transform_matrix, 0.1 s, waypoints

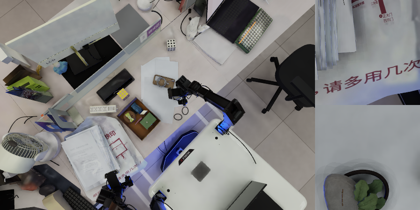R 360 -263 50, 18 21 -96, 77 -64 0, 74. L 270 352 177, 31 -15 -94, -43 -90 0, 87. Camera 307 0 1279, 9 -10 -99, -73 -69 0
right matrix: 0.614 0.769 0.178 0.360 0.739 -0.639 0.213 -0.263 0.278 0.001 -0.961 0.050; gripper: 0.074
left matrix: 0.849 -0.426 0.312 0.270 -0.399 -0.905 -0.148 0.352 0.345 0.001 -0.939 0.177; gripper: 0.087

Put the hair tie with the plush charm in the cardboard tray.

right matrix: 0.619 0.764 0.183 0.365 0.736 -0.645 0.205 -0.259 0.275 0.008 -0.961 0.035; gripper: 0.075
left matrix: 0.856 -0.411 0.314 0.271 -0.387 -0.912 -0.138 0.351 0.343 -0.004 -0.939 0.178; gripper: 0.088
